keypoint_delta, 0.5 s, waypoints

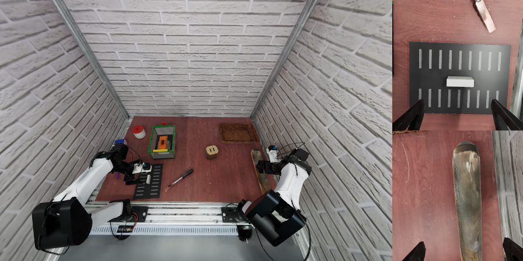R 415 668 268, 2 91 42, 100 0 -6, 95. L -309 723 238, 41 91 2, 10 -2 -99, 85. Camera 810, 1 78 62, 100 -1 0

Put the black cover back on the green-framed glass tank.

R500500500505500500496499500 L501518497507496495514494505
